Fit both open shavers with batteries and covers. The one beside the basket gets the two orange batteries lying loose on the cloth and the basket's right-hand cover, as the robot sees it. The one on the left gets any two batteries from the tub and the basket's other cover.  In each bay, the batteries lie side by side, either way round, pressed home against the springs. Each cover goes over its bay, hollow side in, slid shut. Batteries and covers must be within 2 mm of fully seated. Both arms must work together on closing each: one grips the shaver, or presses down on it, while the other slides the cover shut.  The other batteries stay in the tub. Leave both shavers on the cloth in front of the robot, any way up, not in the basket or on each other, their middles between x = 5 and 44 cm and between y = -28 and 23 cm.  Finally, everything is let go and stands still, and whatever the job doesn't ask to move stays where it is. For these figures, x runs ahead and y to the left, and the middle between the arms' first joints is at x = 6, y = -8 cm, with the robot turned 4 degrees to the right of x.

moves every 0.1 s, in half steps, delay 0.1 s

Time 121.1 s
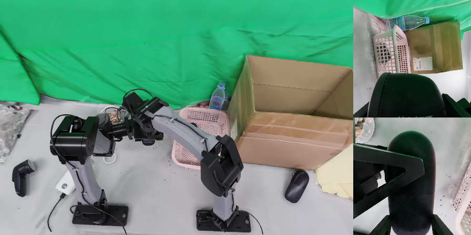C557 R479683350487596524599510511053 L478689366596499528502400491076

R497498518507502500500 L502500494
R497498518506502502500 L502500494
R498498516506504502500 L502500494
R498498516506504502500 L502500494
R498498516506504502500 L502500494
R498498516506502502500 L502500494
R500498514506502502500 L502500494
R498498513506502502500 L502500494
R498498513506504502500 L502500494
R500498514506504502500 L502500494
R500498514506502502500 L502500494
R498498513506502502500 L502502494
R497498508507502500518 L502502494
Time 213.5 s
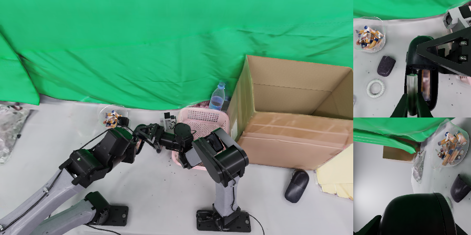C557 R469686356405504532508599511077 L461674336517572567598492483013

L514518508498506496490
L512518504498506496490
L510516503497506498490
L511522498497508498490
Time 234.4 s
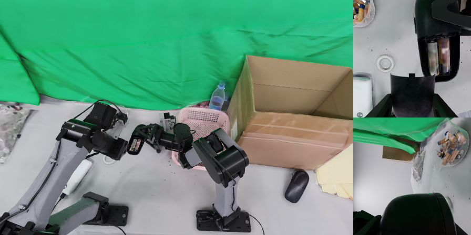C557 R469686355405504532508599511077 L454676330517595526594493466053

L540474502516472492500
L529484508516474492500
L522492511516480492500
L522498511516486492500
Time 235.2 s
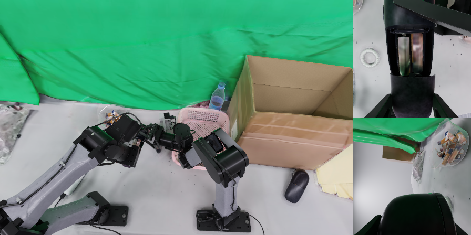C557 R469686355405504532508599511077 L463679325513595527597494476053

L507494525517494490500
L506494526517494490500
L505490523517496490500
L507488522516496492500
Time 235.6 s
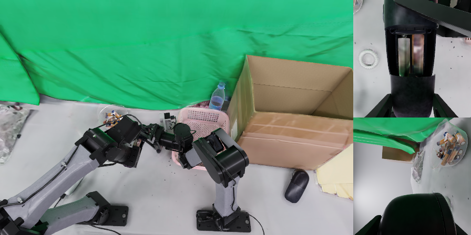C557 R469687356406505533509599510077 L463681326513595529597494477053

R496496499 L506486519516496492500
R497496500 L506486519515496493500
R497496500 L506486519513496492500
R497496500 L506486519513496492500
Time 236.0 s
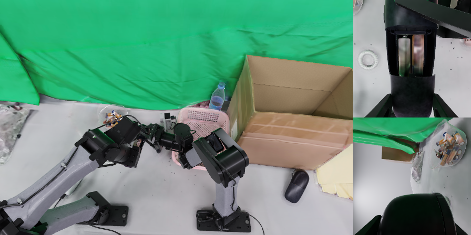C557 R469687356406505533509599510077 L463681326513595530597493478053

R497496500 L506486516512498494500
L504486512509498494500
L501490508507498497500
L499494504
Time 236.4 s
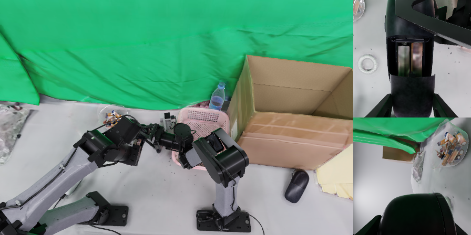C557 R469686355405504532508599511077 L464680328515593534597492478053

L499496502
hold
hold
hold
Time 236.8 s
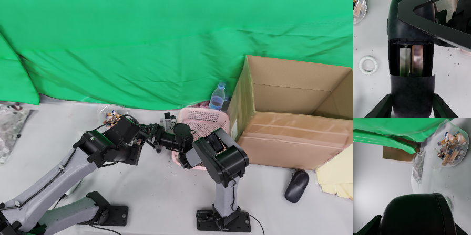C557 R469686355405504532508599511077 L464680328515592535597492479053

L499500504
L500502507
L499504512
L501506513
L504508515
L507508515500506500500
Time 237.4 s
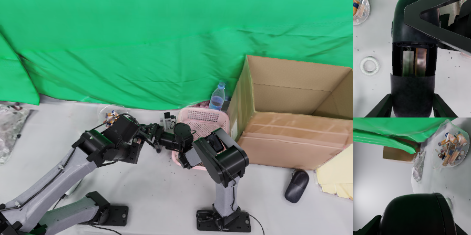C557 R469686356405504532508599511077 L463679330515592537598492481053

L508508516499508502500
L510506517497508500500
L510506520497506500500
L512502521497506500500
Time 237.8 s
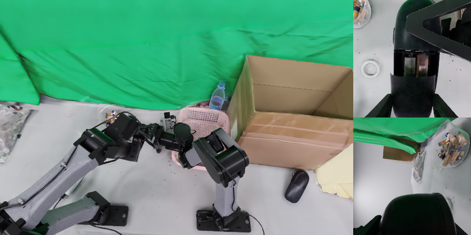C557 R469686356406504533508599511077 L463680332514592537598492481053

L514498522498506499500
L514496525498506499500
R497498493 L514494525500506497500
R496498492 L516492526501506498500
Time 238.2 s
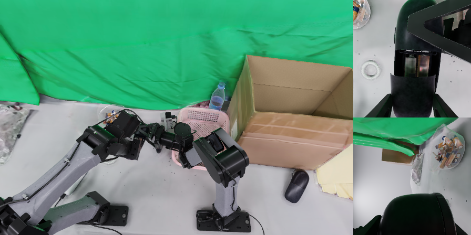C557 R470687357406505535509599510077 L464681333514592535598493481053

R497496490 L515492528502506497500
R497496490 L515492530502506497500
R496496492 L514492532504504498500
R496496492 L515492538504504498500
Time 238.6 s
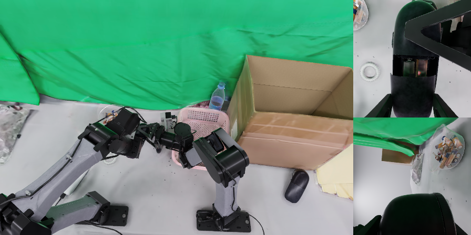C557 R470687357406505535509599510077 L464680335515593534598492479053

R496498492 L513492534506504499500
R497496493 L512492535506504499500
R497498493 L511490537506504499500
R497498493 L511490537506504499500
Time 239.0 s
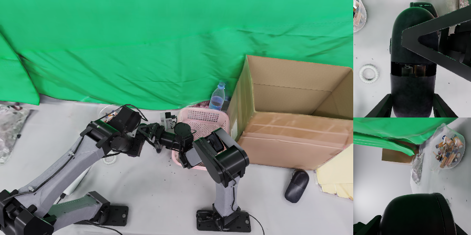C557 R470687357406505534509599510077 L465680336515593533597491479053

R497498493 L513490541507504500500
R497498493 L514490546508502499500
R497498493 L514490546510502497500
R496498492 L512490545511502498500
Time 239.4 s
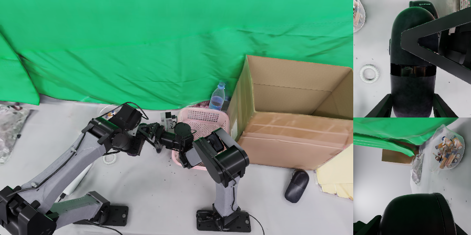C557 R470687357406505535509599510077 L465681337515594531597492478053

R496498492 L511490543512500496500
R496498492 L511490543514500498500
R496498492 L511490543514500498500
R496498492 L511490543514500498500
R496498492 L511490543514500498500
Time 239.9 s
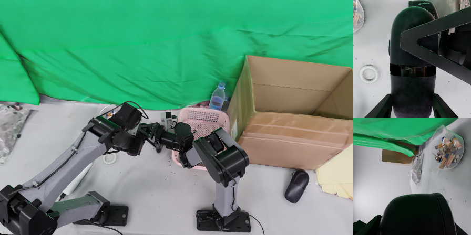C557 R470687357406505535509599510077 L465681337515594530597492477053

R496496492 L511488543514500498500
R496496492 L511488543512498496500
R496496495 L509490539512498496500
R498496496 L511490537512498496500
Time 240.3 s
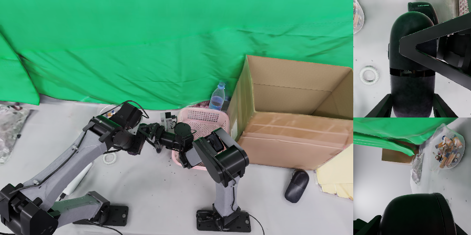C557 R470687357406505534509599510077 L466681338515594530597492477053

R498496496 L511490537512498496500
R498496496 L509490536514498498500
R498496496 L511490537514498498500
R498496496 L511490537514498498500
R498496496 L511490537514498498500
R498498496 L509490536514498498500
R498498496 L509490536514498498500
R498498496 L511490537514498498500
R498496496 L509490526514498498500
R498498496 L508492516515498496500
R498498496 L505494506517498497500
R498498496 L504496498517496497500
L505498503514498500500
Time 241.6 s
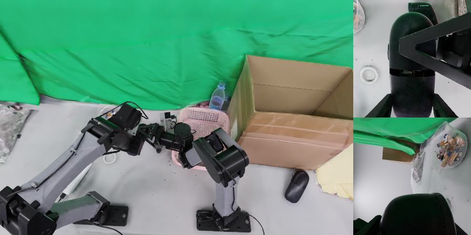C557 R469686356406504533508599511077 L465680337516593532597491477053

R505502506 L505500511512498504500
R507504510498506499490 L505502513511498505500
R506506509498506499490 L505502513510498507500
R506506509498506499490 L504502515510498507500
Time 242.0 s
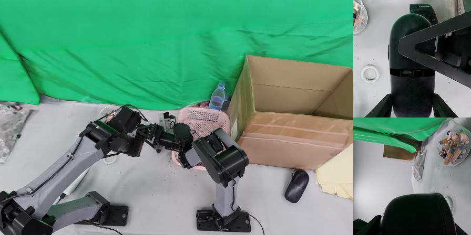C557 R469686355405503531507599512077 L465679336515593535597493478053

R506506509498506499490 L501504516509498504500
R506506509498506499490 L501504516507500500500
R504506508498506499490 L501504516506500499500
R504506508 L504504515505502496500
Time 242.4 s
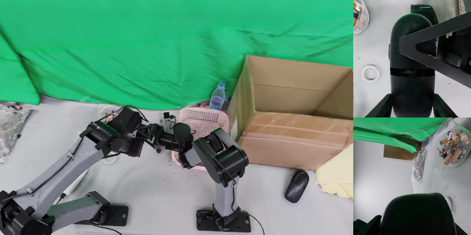C557 R469686355405503531507599512077 L465679336514592535598493479053

R504506508 L504504515506502495500
R504506508 L504504512506502492500
R504506505 L504504512504502491500
R502506504 L505504511503502490500
R503506502 L506504509503502490500
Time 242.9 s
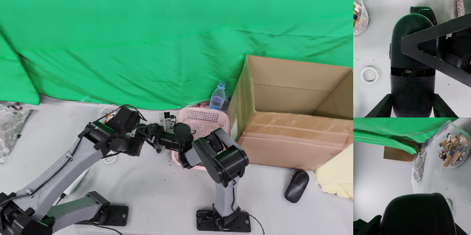C557 R469686356406503533507599512077 L465679336516592536597491478053

R503506500 L507504507503502492500
R501506498 L510504507
R503506500 L510504507504500498500
R503506500 L509504509503500500500
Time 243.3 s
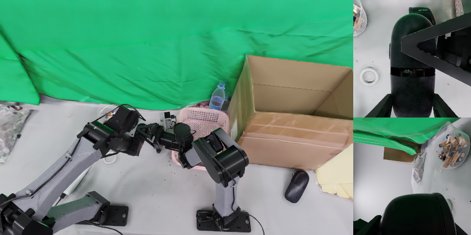C557 R469686356406503533508599512077 L465679337518592536597490477053

R501506498 L509504511504500501500
R501506498 L511502515505500503500
R501506498 L510502520
L507502527506498502500
L508498530507498500500
R498496499 L510494534507500500500
R498494499 L509492539508500499500
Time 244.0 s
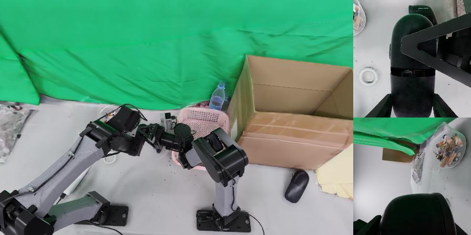C557 R470687356406504534508599510077 L465681337517592534597491477053

R497494498 L509492539510500500500
R495494494 L510492534510500500500
R494494491 L508492533510500500500
R494494491 L508492533510500500500
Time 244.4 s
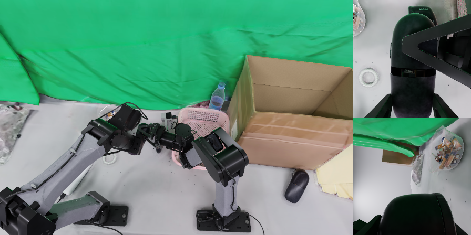C557 R470687357407504536509599510077 L466681338516593534597491477053

R494494491 L508492533511500498500
R494494491 L510492531511498498500
R494494491 L510492531511498498500
R494494491 L508492530511500498500
R494494491 L508492530511500498500
R493494493 L510492531511500498500
R493494493 L510492531511498498500
R493494493 L510492531511498498500
R495494494 L510492531511500498500
R495494494 L508492530511500498500
R495496494 L508492530511500498500
R495494494 L510492531511498498500
R495494494 L510492531511498498500
R495496494 L508492533511498498500
R495496494 L508492520508500499500
R495496494 L507494510508500499500
R495494494 L507494510508500499500
R496494495 L505494503507500500500
R498496499 L504494501507500500500
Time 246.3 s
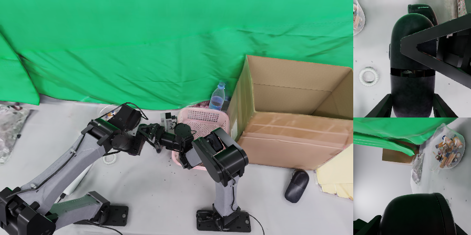C557 R470687356406504534508599511077 L466681337516593533597491476053

R500496503 L503496500507500500500
R503496507 L502500504508498499500
R505498511 L504508508508498499500
R505498513500506500490 L506512509508498499500
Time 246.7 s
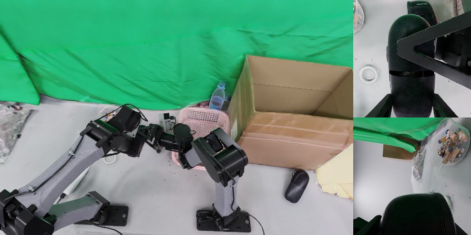C557 R469687355405504531508599511077 L465680335516593532597491476053

R507498515498506499490 L507516510507498500500
R507498515497506500490 L506516512507498500500
R505496513499506502490 L504514512
R505494513499506502490 L504512512
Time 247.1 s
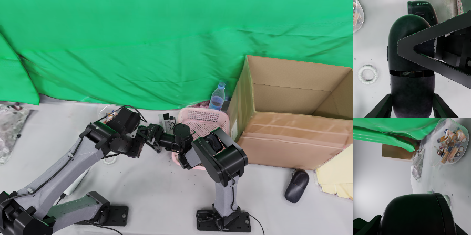C557 R469687354405505531508599511077 L465681335517593533597491476053

R505494513499506502490 L505512511
R504494512499506502490 L505512511
R505494511 L503512510
R501492508 L501510508
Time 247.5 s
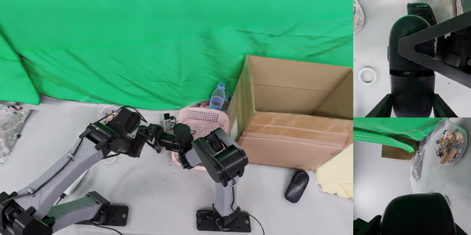C557 R469688355405505532509599511077 L466681336517592535597491476053

R501492506 L501510506
R499492504 L501510506
R499492504 L502510504
R499494502 L500510503
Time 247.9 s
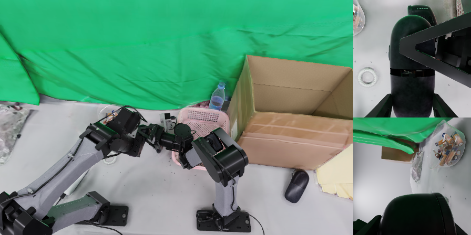C557 R470688356406505533509599511077 L466681337517592536597491477053

R497492500 L502510501
R498494499 L502510501
R497494498 L501512498
R497492498 L501512498
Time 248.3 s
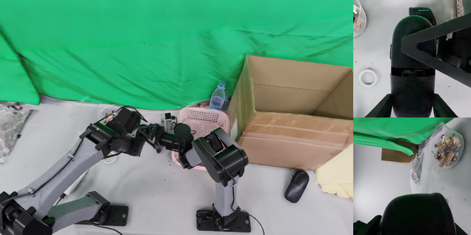C557 R470688356406505534509599510077 L466681337517591537597491478053

R498492496 L502512497
R498492496 L502512497
R498494496 L502512497
R498494496 L502512497
R498494496 L503512500495504504500
R498494496 L500512503493504503500
R498494496 L501512506492506504500
R498494496 L505508506493508503500
R498494496 L506506512495508504500
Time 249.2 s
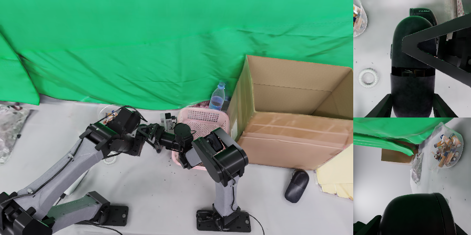C557 R470688357406505534509599509077 L465681337517591537597491478053

R498494496 L507506515496508502500
R497494493 L507504517497506500500
R494494491503496502490 L508500520
R494492491503494502490 L508498523500506500500
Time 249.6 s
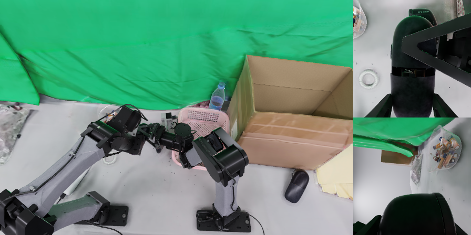C557 R470688357407506536509599508077 L466681338517592536597491477053

R494492488504494501490 L509494526503504500500
R493494485504492501490 L509494521
R492494484504492501490 L508496520
R492494484504492501490 L508496520
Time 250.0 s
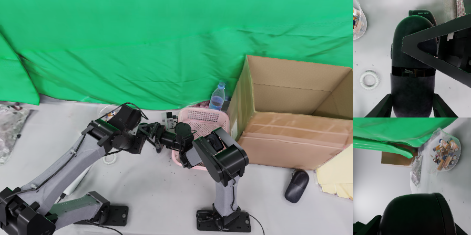C557 R471688358407506537509599508077 L466681339517592536597492477053

R492494484504492501490 L508496520
R492494484504492501490 L508496520
R492494484504492501490 L508496520
R493494483504492501490 L508496520
R493494483504492501490 L509496519
R493494483504492501490 L508496520
R493494483504492501490 L509496519
R493494483504492501490 L509496519
R493494483504492501490 L508496520
R493496483504492501490 L508496520
R493494483504492501490 L507496510
R493496483504492501490 L507496505
R493496483504492501490 L507496505
R493496483504492501490 L506500499500500500500
R492496484504492501490 L503500492
R493496485504492501490 L501500491
R495500487504494501490 L498502489499496502500
R496502492 L498506486
R498504496 L496508488
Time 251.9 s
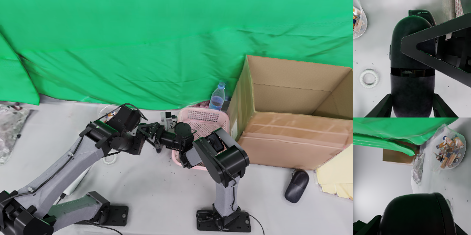C557 R470686357406504534508599510077 L466679338517591537597491477053

R501508498 L497510493
R502508501 L499510494
R503508502 L500510497
R503510502 L500510497
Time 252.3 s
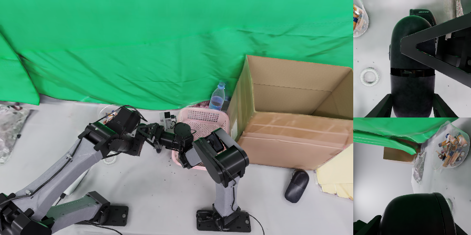C557 R469686356406503533508599511077 L465679337516591538597492478053

R503510502 L500510497
R503510502 L500510497
R503510502 L500510497
R503510502 L500510497
R503510502 L500510497
R503510502 L500510497
R503510502 L500510497
R503510502 L500510497
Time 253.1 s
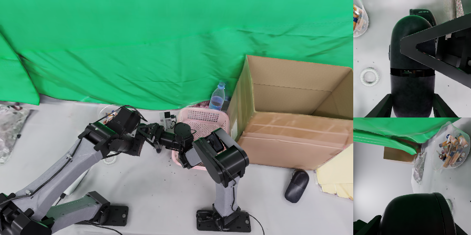C557 R469685356406503533508599512077 L465679337516591538597492478053

R502508501 L500510497
R502510501 L500510497
R500510503 L500510497
R500508503 L498508499499498502514
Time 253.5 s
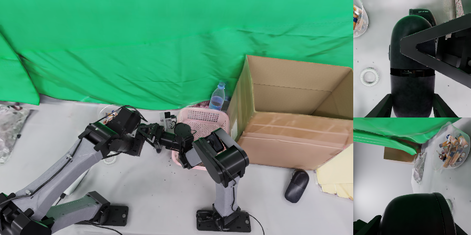C557 R469685356406503533507599513077 L466679337516591537597492478053

R500508503 L499504502500498500508
R502508504 L500504500
R512522521492510494490 L500504493
R518528533489516492490 L499504484493502500500
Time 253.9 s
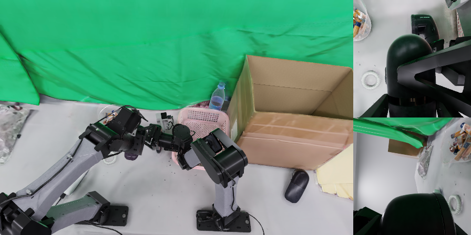C557 R467683352404498526503599516077 L466679339516590541597493479061

R516528529490514490490 L501502481493504500500
R513528526490514490490 L499500477493504500500
R511526523491512491490 L498498472490504500500
R507520515493508493490 L497498473490504500500
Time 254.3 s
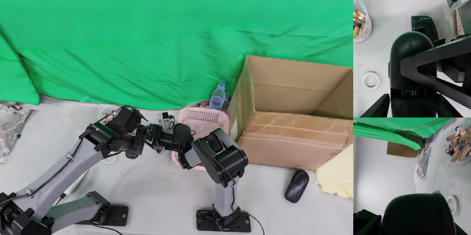C557 R468684354404501529505599513077 L466679339516590541597493479061

R504514508496504495490 L495498472490502500500
R500506503 L495498472490502500500
R499500502 L497498473490502500500
L497498473490504500500
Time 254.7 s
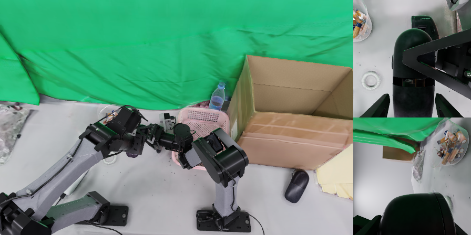C557 R469687355405504532508599510077 L466679339516590541598493479061

R498494499 L497498473492504501500
R498494499 L497498473492504501500
R498494499 L497498476493504500500
R498494499 L497498483494502498500
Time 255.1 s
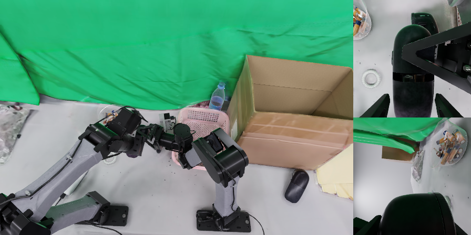C557 R469687355405505532508599510077 L465679337515590540597493479061

R498494499 L500496490
R498494499 L503496495
R498494499 L506496499
R498494499 L506496502
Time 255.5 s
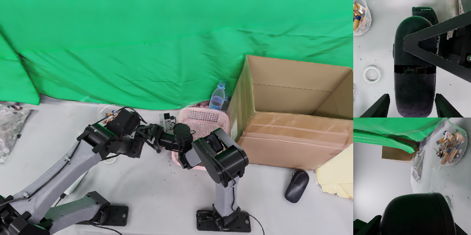C557 R469687355405505532508599510077 L464679335515591538597493479061

R498494499 L503498502
R499494502
R499494502
R499494502
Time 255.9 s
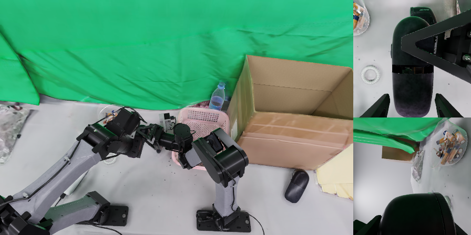C557 R469687355405505532508599510077 L465679335516591538597492478061

R499494502
R499494502 L498502499500500500500
R499494502 L498504496496498499500
R499496502 L497506490494498498500
R500496500 L495510487491498499500
L494510488493496500500
L493508493494496501500
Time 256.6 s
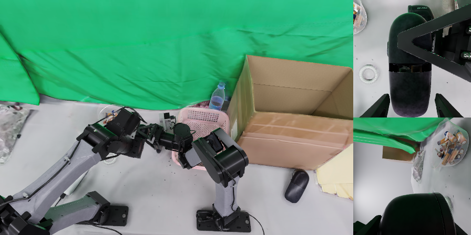C557 R469687355405504532508599510077 L466679334517592536597491478061

L492506494496496502500
L492506494
L492506494
L493506495
L493506495
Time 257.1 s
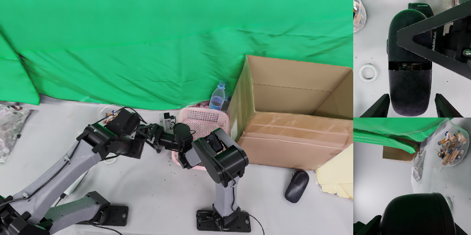C557 R469686355405504532508599511077 L465679334517592535597491478061

L494506498
L496504499
L496504499
L498504499
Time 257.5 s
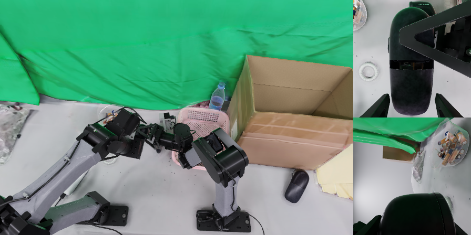C557 R469686355405504532508599511077 L465679334516592535597491479061

L498504499
L498504499
L498504499
L498504499
L498504499
L498504499
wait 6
L502500501500500500485
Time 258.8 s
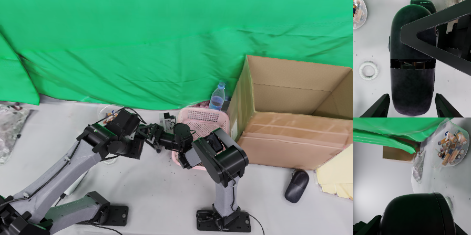C557 R469686355405504532508599511077 L465680333516593534597491480061

L502498501500500500485
L502498501500500500493
hold
hold
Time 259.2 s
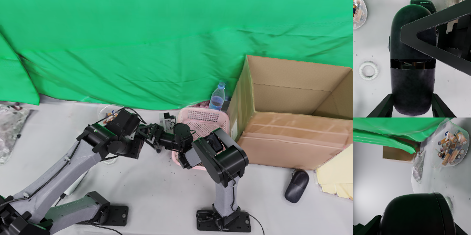C557 R469686355405504532508599511077 L464680334516593534597491480050

L500498503
L503498507500502500506
L504498512
L504496518
L505496523503502500500
L509494529
R498500496 L511494530504504501500
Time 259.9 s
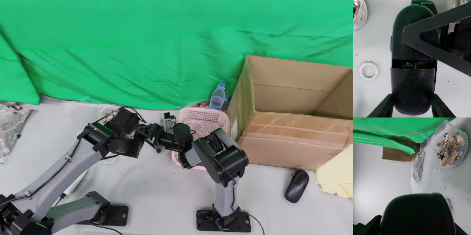C557 R469687356406504533508599511077 L464680334516593533598490480050

R498498496 L511494530507504500500
R498498496 L510492531507504500500
R497498493 L512492535508504499500
R497498493 L512492535508504499500
